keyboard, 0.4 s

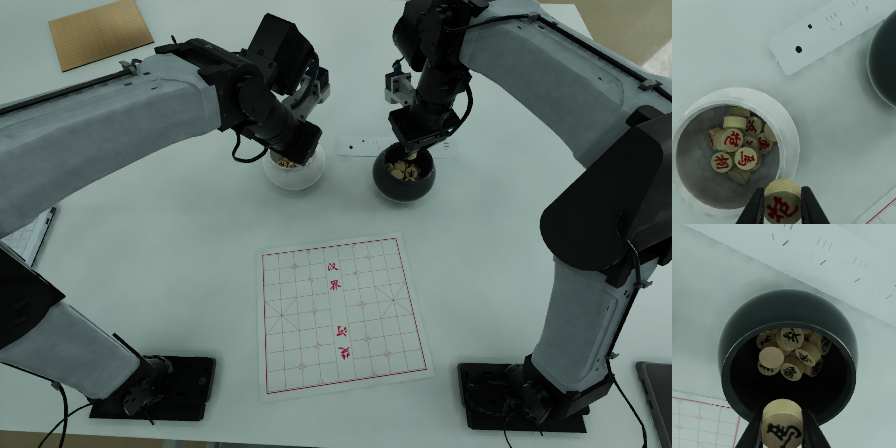R 140 437 340, -2 100 3, 93 1 37, 25. L -62 426 337, 23 91 36, 84 0 -54, 24. Camera 561, -1 92 40, 100 1 0

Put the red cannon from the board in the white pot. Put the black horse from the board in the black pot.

R> x11 L> a8 f2 w22 q2 l1 x11
